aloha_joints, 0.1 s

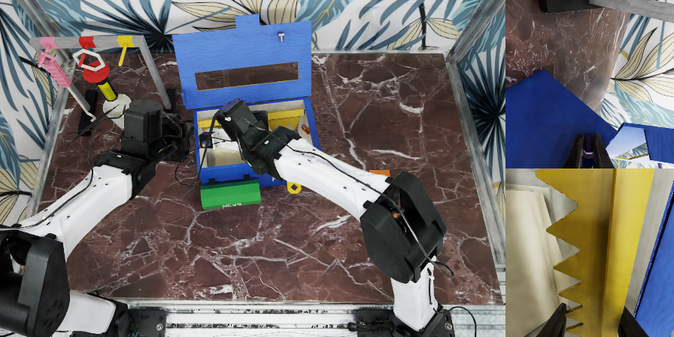R joints 45 118 92 -24 28 -62, 431 17 129, 71 7 -70, 69 9 71, 49. L joints -16 91 53 0 6 -105, 424 164 142, 72 -32 -61, 67 8 74, 12. Camera 3 1 867, 40 2 -92, 0 -100 -2
[-0.274, 1.584, 0.929, 0.007, 0.107, -1.836, 0.13, 0.779, 2.062, 1.597, -0.421, 0.486, -1.079, 0.52]

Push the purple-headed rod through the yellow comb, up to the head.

[-0.287, 1.584, 0.934, 0.011, 0.108, -1.845, 0.00, 0.779, 2.062, 1.597, -0.421, 0.486, -1.079, 0.72]
